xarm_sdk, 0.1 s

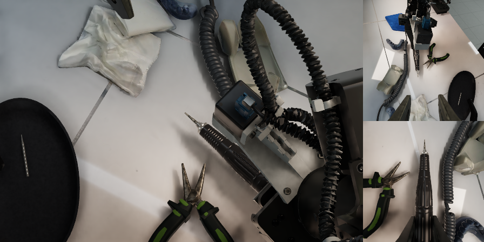R 219 -49 32, 19 44 -88, 96 -28 7, 22. L 275 112 157, -38 -66 -65, -91 39 14, 36. Camera -24 -77 753, 34 17 -93, 47 -88 1
right.set_servo_cartesian([219.4, -48.6, 32.2, 175.6, -28.2, 76.0])
right.set_gripper_position(202)
left.set_servo_cartesian([274.7, 111.7, 157.1, 167.5, -48.5, -103.7])
left.set_gripper_position(324)

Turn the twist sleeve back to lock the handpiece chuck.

right.set_servo_cartesian([214.7, -35.3, 29.9, 180.2, -31.7, 75.8])
right.set_gripper_position(0)
left.set_gripper_position(322)
